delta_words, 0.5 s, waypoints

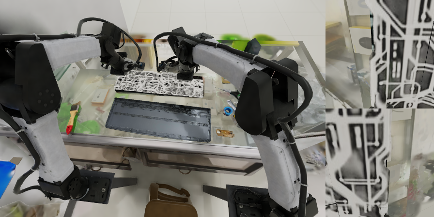R 82 501 437, 8 91 41, 14 -42 90, 9. L -209 502 482, 6 91 42, -13 42 -90, 9. Camera 550, -4 89 46, 100 5 0

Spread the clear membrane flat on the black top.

R left 1 up 1 tipaway 0 open 13 L away 1 tipaway 0 open 12
